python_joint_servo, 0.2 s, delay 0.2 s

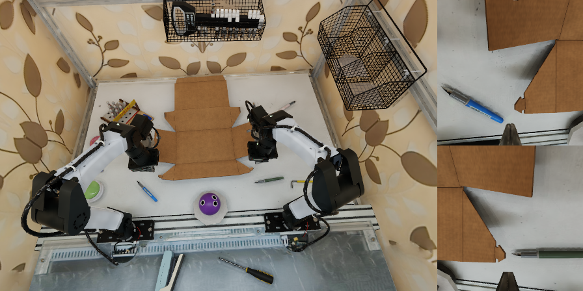R joints 23 85 61 -67 -8 24, 214 -192 91, -7 12 -99, -2 -99 -12, 0. L joints -20 81 58 -67 9 -22, 203 204 93, -7 -13 -99, 5 -99 13, 0. Camera -141 -33 889, 48 -2 -88, -6 -100 -1
right.servo_j([0.393, 1.480, 1.066, -1.171, -0.135, 0.410])
right.gripper.move(0.000)
left.servo_j([-0.344, 1.417, 1.008, -1.176, 0.154, -0.387])
left.gripper.move(0.000)

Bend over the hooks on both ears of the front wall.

right.servo_j([0.389, 1.524, 1.036, -1.201, -0.144, 0.407])
right.gripper.move(0.001)
left.servo_j([-0.340, 1.458, 0.969, -1.201, 0.155, -0.392])
